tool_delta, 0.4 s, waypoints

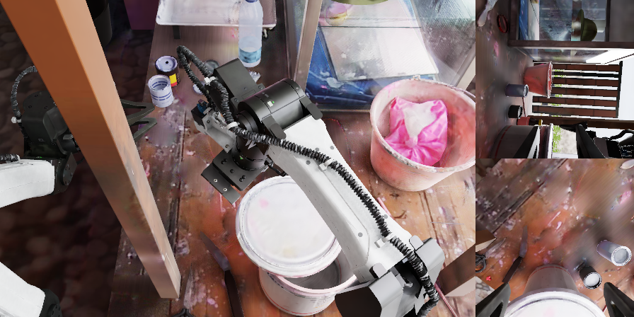R 6 631 384, -15 96 25, 67 -9 73, 94. L -170 646 515, 91 6 42, 4 -100 6, 36. Camera 865, 0 84 54, 100 0 0

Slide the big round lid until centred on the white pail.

R498495507503498498499 L503504497499503501500
